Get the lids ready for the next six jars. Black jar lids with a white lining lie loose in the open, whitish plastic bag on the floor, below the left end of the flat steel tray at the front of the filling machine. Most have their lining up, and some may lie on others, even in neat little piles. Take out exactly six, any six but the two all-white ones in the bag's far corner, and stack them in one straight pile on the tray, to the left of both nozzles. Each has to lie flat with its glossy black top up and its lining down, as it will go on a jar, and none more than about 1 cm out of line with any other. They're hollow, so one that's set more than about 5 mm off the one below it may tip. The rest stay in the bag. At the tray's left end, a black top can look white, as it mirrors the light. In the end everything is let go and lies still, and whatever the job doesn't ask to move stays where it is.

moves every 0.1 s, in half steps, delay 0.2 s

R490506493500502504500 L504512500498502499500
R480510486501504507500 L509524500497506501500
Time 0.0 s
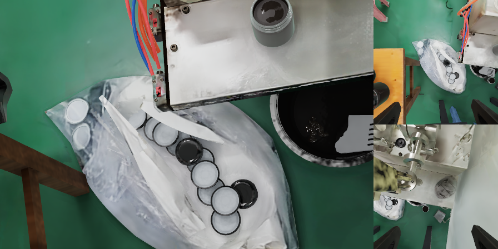C567 R549602331488588547596498528092 L417603295490588546597500523092

R461518469502510516500 L516550498493512501500
R441514456506516525500 L523564497494518504500
R448504464510516522500 L522546499499516506500
R449500466508518526500 L522542501503518508500
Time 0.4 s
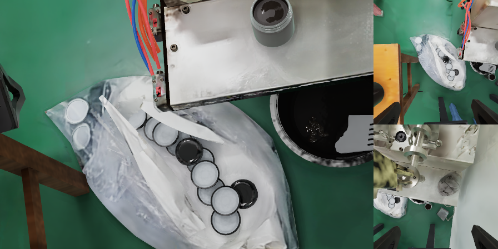C567 R546607328486589544597502526092 L418611294493591541598499521092

R450504471502520529500 L520546505503518508500
R441512465498520534500 L524562500500522509500
R457504474499516526500 L516542503501516507500
R457498474498516528500 L515542505503516508500
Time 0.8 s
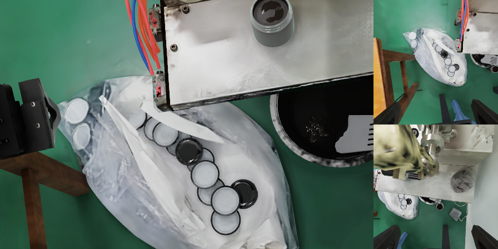C567 R538610321480587545597512520092 L422622293496593537599499513092

R454496475497514531500 L517544506503518508500
R448502465492514536500 L525566498499520506500
R457498474493510530500 L519544502501516507500
R459494475490510531500 L516542503504514506500
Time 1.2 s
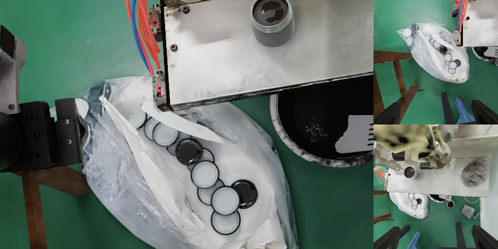C567 R532612315473586543596524511092 L426634292498595533600500504092

R458492477490510533500 L517546506504516506500
R454496470486508535500 L523566497499518506500
R463494475489506528500 L517546501502514505500
R464492477489506530500 L516544503504514506495
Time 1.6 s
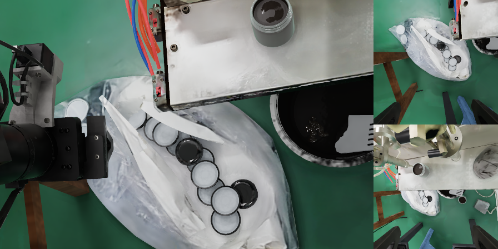C567 R528613313467585541594534505092 L429643291500595530600501498092

R462492476486506531500 L515550505504514506495
R460494473483506534500 L523568497500518504500
R466492478488504527500 L515548500500514504500
R467490481485502528500 L514548504502512505500
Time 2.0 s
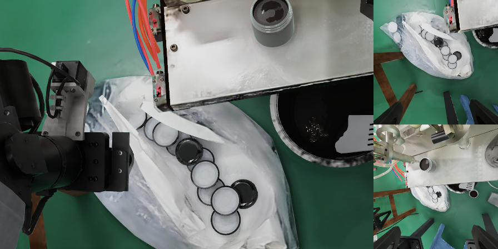C567 R524614309458584535589546496092 L433655290501596527600502490088

R465490480484504530500 L517558506500514504500
R465492480481504533500 L524580495497516503500
R471494482484504526500 L517558497497512503500
R473490486483504528500 L514554502500512504495
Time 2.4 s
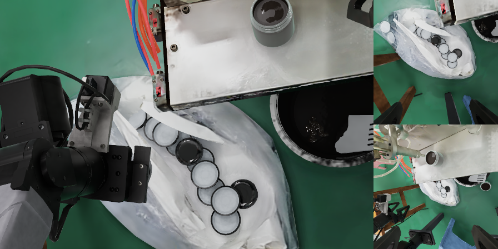C567 R520615307451582530583554490092 L436665288502597524599502484088

R474490488482506529500 L517558506501512503495
R473494488477506531500 L523580497497514503500
R476494489482504525500 L517560497497510503500
R474492490481504527500 L516556503501510503500
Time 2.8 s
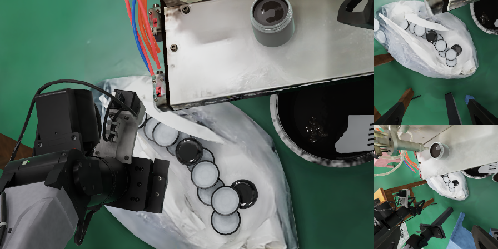C567 R518615305444579525577561482092 L439676287502598521598502479083

R475494491479504528500 L517558510503510503500
R475498493475506531500 L524578500499512502500
R477496492480504526500 L518558499499508502500
R477494492480504526500 L519554506502506501495
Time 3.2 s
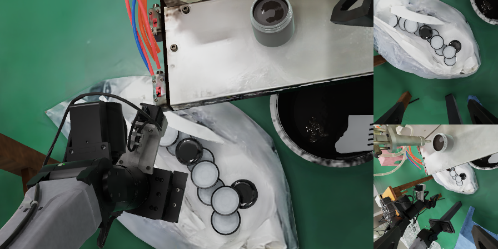C567 R516615305437575520570566474092 L443687285503598517596502472083

R476492494479504528500 L520558514504506502495
R476494496473506530500 L526578505499508502500
R478494495478504525500 L520558500
R478492495478504525500 L519554511502502501500
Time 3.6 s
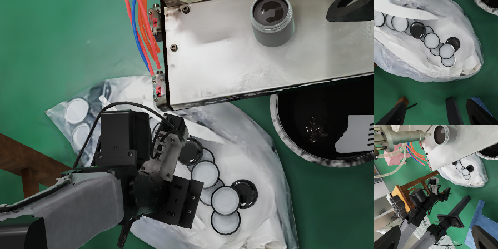C567 R514616304432571516564569466092 L445696285503599516595502468079

R478492495476506529500 L523558521504502500500
R478494495473506532500 L528578515500504500500
R481494494478504525500 L521556516
R478490495474506528500 L522550534504502500500
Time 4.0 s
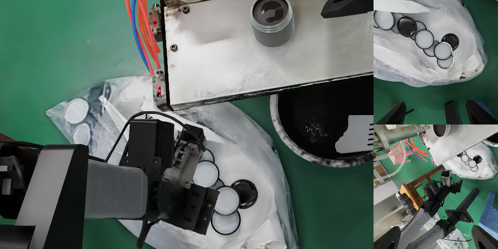C567 R512617304426566512556570457092 L449707283503599512593501464079

R477490496473506532500 L525552551507502499500
R479492497472506529500 L527554543
R479492497471508531500 L522554530503502499500
R479488497471508531500 L518546523
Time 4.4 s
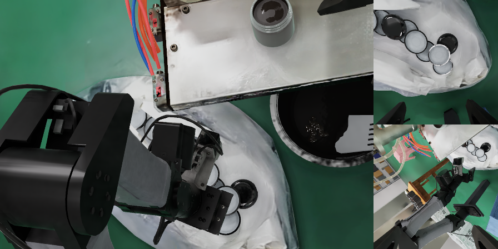C567 R510618304420559508546569445092 L453718286504599510592500461079

R480490495471508531500 L513546524501500498500
R484486497477504527500 L511532518
R486486498480504524500 L509528515
R486486496481504522500 L508524510
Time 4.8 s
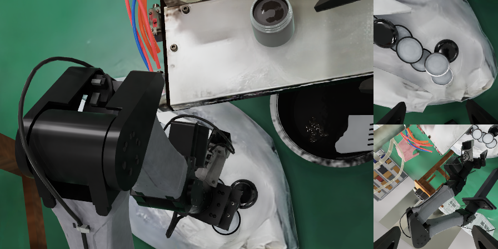C567 R508619304415552505537567435092 L454725288504599511592500460079

R487488494482504520500 L508526506
R489486495482502520500 L507526503497500501500
R489484495485502519500 L507522503
R491484496485502519500 L505522502
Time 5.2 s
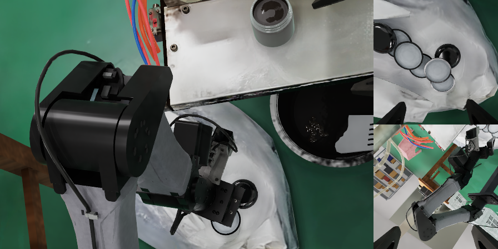C567 R507619305413548504532564430092 L455728290505599511592500460079

R492488494485502519500 L504522502
R492488494486502516500 L502520501
R492486494489500515500 L503516499
R493484492492498512500 L503510499
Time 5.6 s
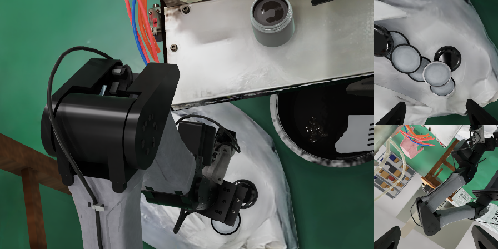C567 R507619305411545504527562427092 L456731290505599511592500460079

R493484490495498511500 L503508499
R495486491495498511500 L501508498
R495488491496498509500 L502508496
R498492495498498505500 L502506495
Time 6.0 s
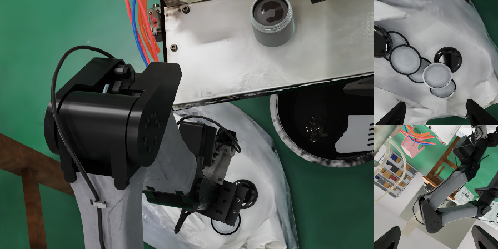C567 R506619305409542504525561425092 L456732291505599512592500460079

R500494496 L501504494
L500502496
L497502497
L497500497
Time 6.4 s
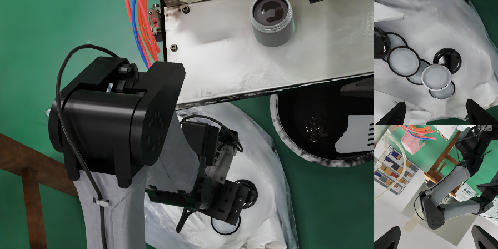C567 R506618305408539502524561424092 L456732291505599512592500460079

L498500495
L498500495
L498500495
L498500495
L498500495
L498500495
L499500497
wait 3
